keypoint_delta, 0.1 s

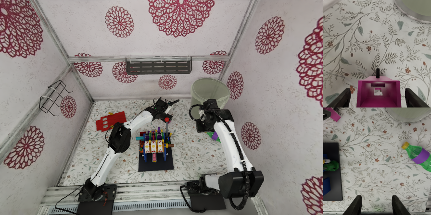R 240 650 397, -2 95 32, 100 0 5, 43. L 48 800 600, 44 77 46, 72 0 -69, 72. Camera 884, 0 76 65, 100 0 0

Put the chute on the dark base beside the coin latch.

R500500500496500499505500500 L500499500497501502504501497
